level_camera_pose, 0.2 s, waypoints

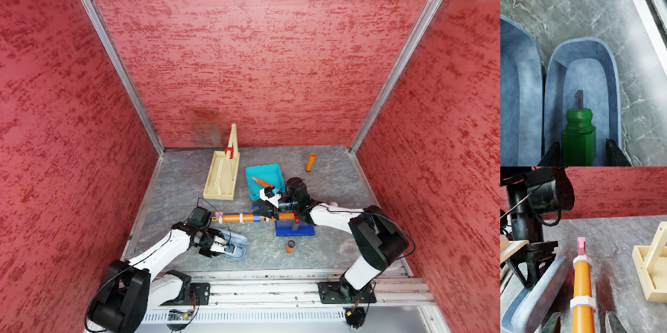R 19 730 389, -97 24 -2, -2 1 100, 36. L -116 855 276, 52 86 4, -30 22 -93, 36. Camera 888, 0 77 64, 100 0 0
R505683347403524498498501600036 L471714319552586504470522407036

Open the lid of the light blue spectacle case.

L472717319552585505471523407035
